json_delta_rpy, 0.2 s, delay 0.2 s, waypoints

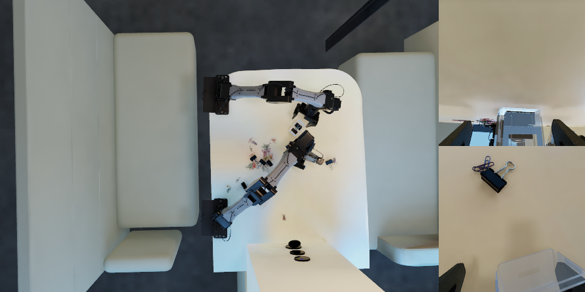R 426 3 39, 54 -25 -80, -40 -92 1, 92. L 393 182 25, -30 -48 -82, 87 -49 -3, 80. Camera -43 46 2005, 2 0 -100, 100 1 2

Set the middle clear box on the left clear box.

{"right": {"position": {"x": -2.8, "y": -0.9, "z": -7.0}, "rotation": {"roll": 0.2, "pitch": 2.0, "yaw": 0.0}}, "left": {"position": {"x": 2.2, "y": 1.0, "z": 4.5}, "rotation": {"roll": 0.0, "pitch": -1.0, "yaw": -0.7}, "grip": 0.88}}
